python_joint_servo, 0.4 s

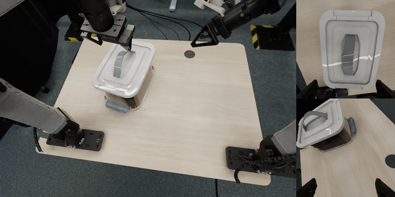R joints 17 103 88 -60 -44 -36, 330 -89 192, -2 71 -70, 85 -36 -39, 92. L joints -33 87 91 -85 -5 -22, 249 167 231, 19 -2 -98, -18 -98 -2, 93. Camera -81 1 556, 44 12 -89, 13 -99 -6
right.servo_j([0.298, 1.791, 1.535, -1.055, -0.760, -0.624])
right.gripper.move(0.092)
left.servo_j([-0.569, 1.511, 1.590, -1.475, -0.087, -0.377])
left.gripper.move(0.093)

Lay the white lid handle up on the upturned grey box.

finish()
